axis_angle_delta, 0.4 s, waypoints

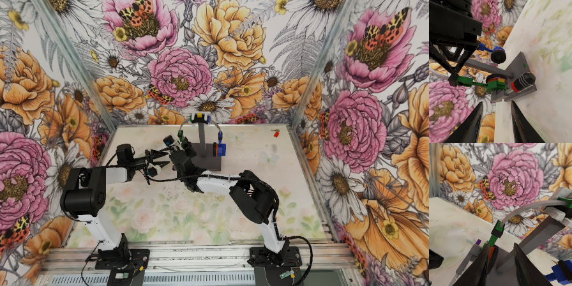R 420 81 231, 99 14 -7, 16 -88 45, 40. L 396 169 138, 34 -93 -14, -42 -2 -91, 45. Camera -140 -58 887, 64 -1 -77, -1 -100 0

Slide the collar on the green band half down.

right position: 2.0 1.0 -0.2; rotation: 0.86 0.13 -0.50 28.3; gripper: 4.0
left position: -5.1 0.6 -1.9; rotation: 0.17 -0.98 0.12 25.5; gripper: 4.6
